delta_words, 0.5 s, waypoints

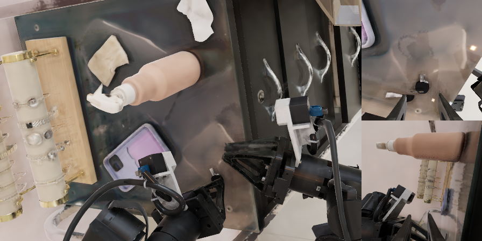R -290 611 -328, -94 -30 19, -29 96 8, 19. L -335 621 -408, -8 99 14, 83 -1 55, 39. Camera 1543, -49 79 -38, 85 53 0

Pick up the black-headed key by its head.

R left 4 up 5 away 3 tipleft 1 close 1 L right 1 up 1 tipaway 0 close 2
